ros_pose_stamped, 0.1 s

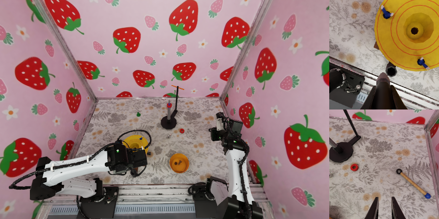R 289 -347 209, 75 8 -66, 10 -100 0, 20. L 108 150 179, 30 19 -94, 36 -93 -7, 22. Camera -126 -56 898, 64 0 -77, -1 -100 -1
right_pose: {position: {x: 0.2894, y: -0.3468, z: 0.2085}, orientation: {x: -0.910, y: -0.044, z: -0.413, w: 0.022}}
right_gripper: {position: 0.0199}
left_pose: {position: {x: 0.1078, y: 0.1495, z: 0.1793}, orientation: {x: -0.968, y: -0.176, z: -0.167, w: 0.068}}
left_gripper: {position: 0.0215}

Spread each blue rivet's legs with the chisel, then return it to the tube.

right_pose: {position: {x: 0.2894, y: -0.3468, z: 0.2083}, orientation: {x: -0.910, y: -0.045, z: -0.412, w: 0.023}}
right_gripper: {position: 0.0200}
left_pose: {position: {x: 0.1029, y: 0.1396, z: 0.1647}, orientation: {x: -0.966, y: -0.185, z: -0.178, w: 0.031}}
left_gripper: {position: 0.0115}
